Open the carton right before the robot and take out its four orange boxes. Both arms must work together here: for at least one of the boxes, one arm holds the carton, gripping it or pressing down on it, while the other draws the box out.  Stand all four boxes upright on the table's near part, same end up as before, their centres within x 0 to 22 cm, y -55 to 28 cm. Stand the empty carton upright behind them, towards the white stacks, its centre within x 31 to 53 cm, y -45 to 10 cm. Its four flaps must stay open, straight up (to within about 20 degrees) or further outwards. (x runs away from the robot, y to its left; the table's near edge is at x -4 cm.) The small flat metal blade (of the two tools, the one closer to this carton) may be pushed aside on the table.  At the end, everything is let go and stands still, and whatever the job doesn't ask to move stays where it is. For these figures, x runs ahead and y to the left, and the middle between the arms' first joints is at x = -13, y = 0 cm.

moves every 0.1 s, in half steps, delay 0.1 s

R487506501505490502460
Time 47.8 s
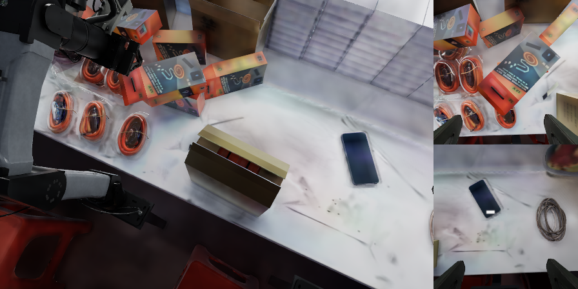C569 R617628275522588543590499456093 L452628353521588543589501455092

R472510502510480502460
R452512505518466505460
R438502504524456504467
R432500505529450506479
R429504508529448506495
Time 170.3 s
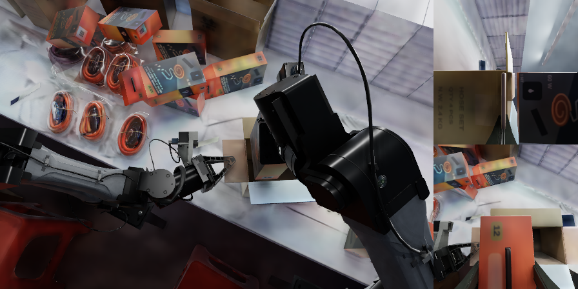C569 R533616305499580560600498504052 L514657302588507547509400499002

R520450495518504505490 L497524495500504509499
R516462492512502503490 L497524495499504507499
R510474493508502503490 L497524495499504507499
R505488497 L497524495500504509499
L497524495500504509499
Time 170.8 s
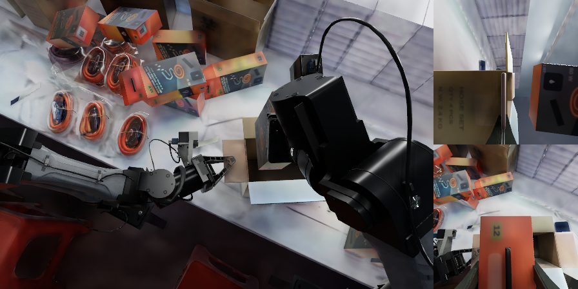C569 R535609304499575567600499503052 L514657302588507547509400499002

R500506500 L497524495499504507499
R498506501 L497524495499504507499
R498506501 L497524495500504509499
R498506501 L497524495500504509499
R498506501 L497524495500504509499
R498506501 L497524495500504509499
R498506501 L497524495499504507499
R498506501 L497524495499504507499
R498506501 L497524495500504509499
R520504486500506500490 L500494496499504503499
R542504472502512499490 L503464497498502496499
R566496456504518500490 L512458497
R580484450510522502490 L521454497497502495499
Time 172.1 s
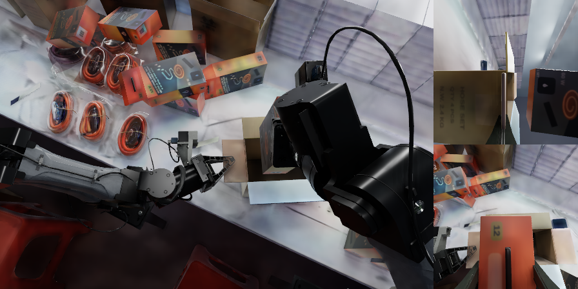C569 R540611301501576565600498500052 L514657302588510547512401499001

R585480450512524501490 L528448498499502494499
R560488468509520500490 L525448497498502490499
R555496472506520499490 L526438499498500486499
R560506472501522497490 L528426504497498484499
R572506465501524497490 L530418508499498483499
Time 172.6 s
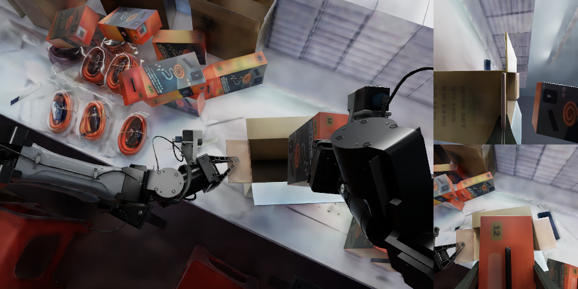C569 R554608291508572569599501488052 L517656302587516546518402499001

R557500471501520497490 L525418511499496478499
R559500466503520497490 L520414528499492478499
R563504464501520497490 L516412545499488483499
R574508459500524496490 L518404558501486482499
R555504470500518496490 L514406549501486478499
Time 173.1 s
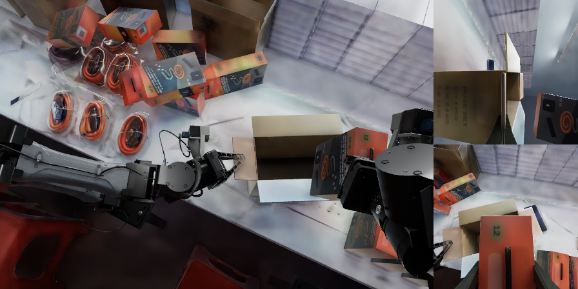C569 R567607283517571569597501475052 L521656306586522547525403501002

R555504470498518496490 L518402558502486479499
R560510468496520495490 L522398571501486484499
R572514460495522494490 L524394586502484486499
R548510471496514495490 L520396563504488480499
R536528477492508497490 L526398565505490482499
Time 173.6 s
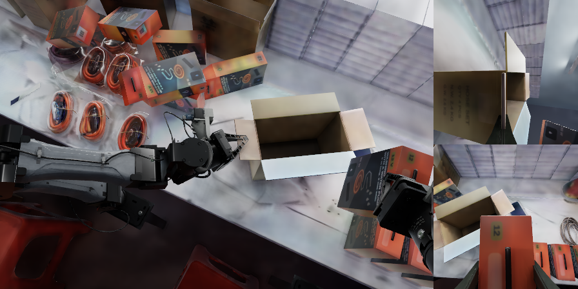C569 R581607275527569567592502461052 L523655317580530552532406505002

R530552484487506500490 L529400577506490489499
R535570484481506502490 L530398594505488491499
R518550492486500502490 L524400571509490485499
R502556499486496502490 L525404572509492487499
R491568509486492504490 L526408580509492491499
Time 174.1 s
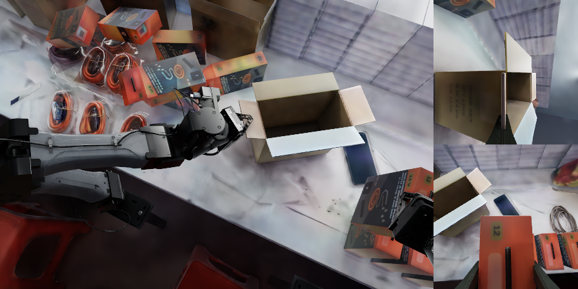C569 R587616270530573562589501455052 L526654329575540553542410509002

R493586508483494506490 L530410598508490494499
R494566507484494503490 L523412578511490491499
R494566505486494504490 L521422579512494492499
R494570507492496502490 L519430588512494497499
R495580503490496502490 L519436599511494499499
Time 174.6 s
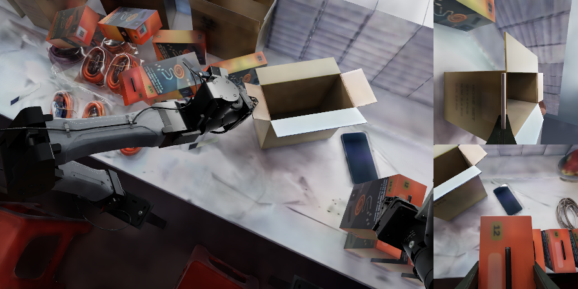C569 R587630270528577558590501456052 L530653343570549553550414513002

R495588503490496502490 L516444592512496497499
R495590504492496502490 L514450584513500494499
R495586503494496501490 L515456575513500494499
R496586500491496500490 L510458555513498494499
R496582502494498501490 L506460537513498494499
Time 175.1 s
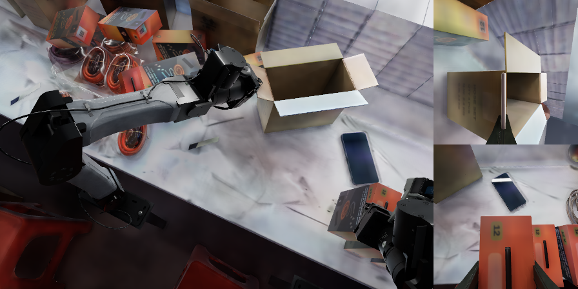C569 R587647270527578557590501456052 L533653355570551551553416512001

R496578502494498501490 L502460528511496495499
R496566500494498501490 L501460526510496493499
R496552500494498501490 L496468526510494493499
R496542502496498500490 L491474524510494493499
R496536502 L489480523508494494499
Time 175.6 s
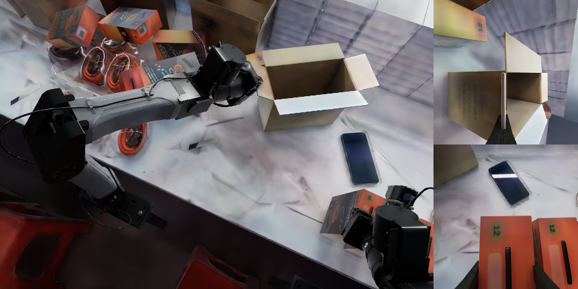C569 R587659270527578556590501456052 L533653355570551550554416511002

R496532502494498501490 L485484520509492496499
R496528502494498501490 L482486519507492497499
R495526503 L481490520507492497499
R496520502 L481494522509492496499
R496514502 L484500523508490494499
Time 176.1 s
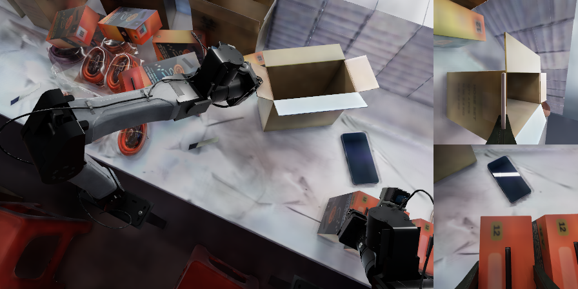C569 R587664270527579556590500456052 L533653355572549549552415508002

R496510502 L485502525509490496499
R496508502 L485500525505488497499
R496510502 L483500525504488500499
R496508502 L483498525504488500499
R496508502 L483498525504488500499
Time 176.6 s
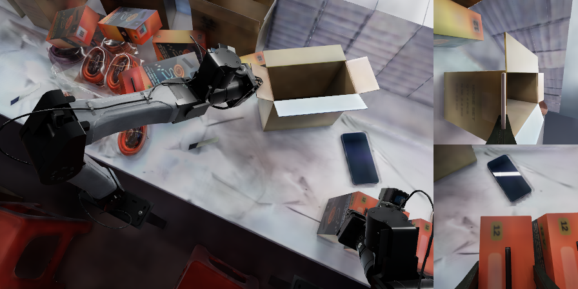C569 R587664270527578556590500456052 L533654355573547549550414507002

R496506502 L483498525504488500499
R496504502 L483500525504488500499
R498504501 L483498525504488500499
R498504501 L483498525504488500499
R497504499 L483498525504488500499
R497504499 L483498525504488500499
L483498525505488502499
L483498525505488502499
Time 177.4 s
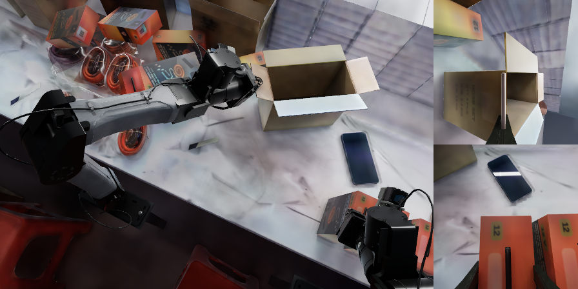C569 R587664270527579556590500456052 L533654355574546549550414507002

L483498525505488502499
L485498525505488502499
L486498522503490503499
L487498519503490503499
L489498518505490502499
L489496518504490500499
L488498517503490503499
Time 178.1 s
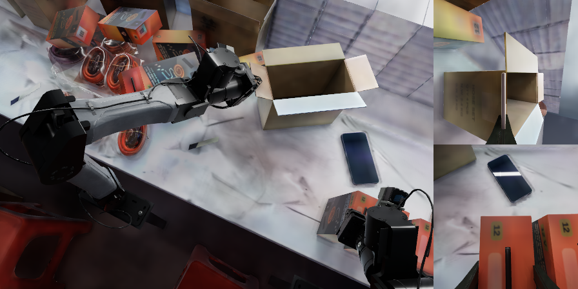C569 R587664270527579556590500456052 L532654356573546551549413507002

L492498512503494501499
L498496505
L499496503
hold
hold
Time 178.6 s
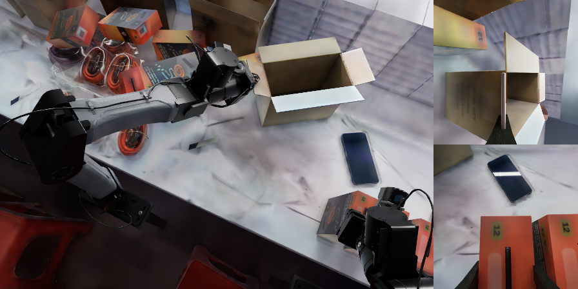C569 R587664270527579556590500456052 L531654358571546554550414508002

hold
hold
R499502498500500500514 L502498499500500500540
R499502498500500500510 L502498499500500500540
R502502499500500500508 L509486496502504495532
L522460485503510488510
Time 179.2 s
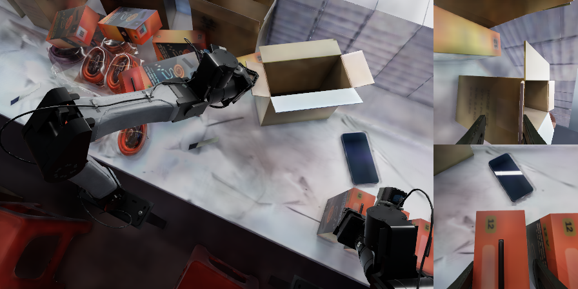C569 R586665270526579556590501457061 L528659360565551556554417512045

L522460485503510488505
L521462484504510489500
L518464487504508489500
L514466491503506492500
R502474499 L510472493501504493500
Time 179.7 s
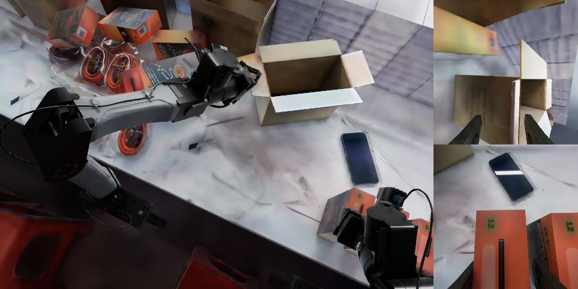C569 R586665270526579556590501457061 L529657359568548555552415510049

R502452499 L509478496502502495500
R502420499 L491478486
R504396505508500498500 L477478478
R504402505510500498500 L469480477
R509400491508500498500 L450480464
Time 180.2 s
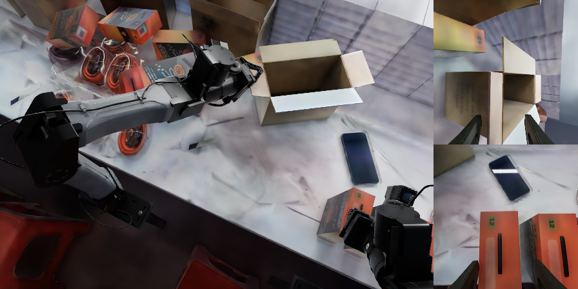C569 R586654269526580554590500457061 L528647357572542556547412506049

R514398478 L434490451494498507500
R513408481508500498500 L440482455494498507500
R507432490508498498500 L457476469
R503456492 L472488482496498506500
R502464495 L482490490495498504500
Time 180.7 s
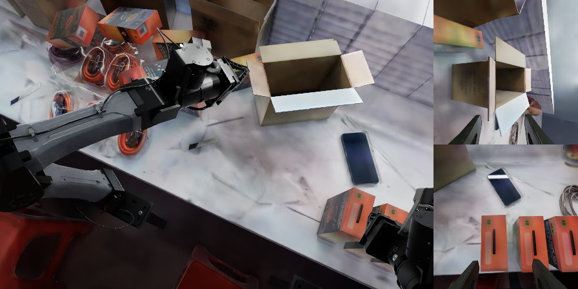C569 R589641264527579554590499456061 L518640348571545554550413507049

R503466497 L489484496
R501472497 L492478497
R500478500 L492484497
R498482501 L492488497
R499482503 L493490499
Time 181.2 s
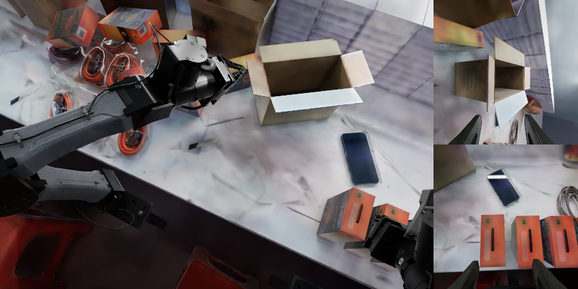C569 R589639264527579554590499456061 L516636347571545554550413507049

R499482503 L495490498
R499482503 L495490498
R500486500 L496496500
R500492500
L499506503
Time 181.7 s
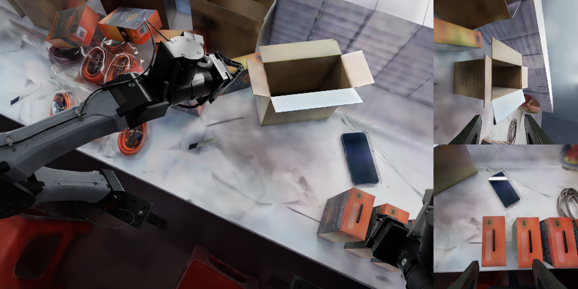C569 R589637264527579556590500457061 L515633346571545554549413507049

L499506503
L499506503
L499506503
L499506503
L499506503
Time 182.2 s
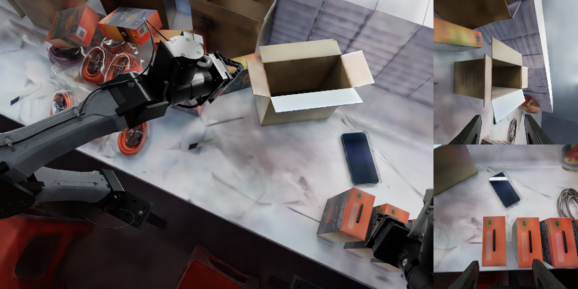C569 R589637264527579556590500457061 L515633346571545554549413507049

L499506503
L500506504
L499506503
L501504502
L499506503
L501504502
hold
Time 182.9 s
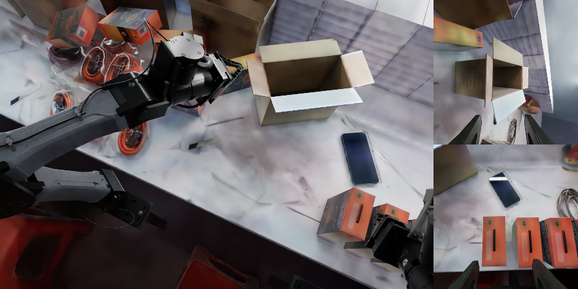C569 R589637264527579556590500457061 L515633346571546554550414508049

hold
hold
hold
hold
hold
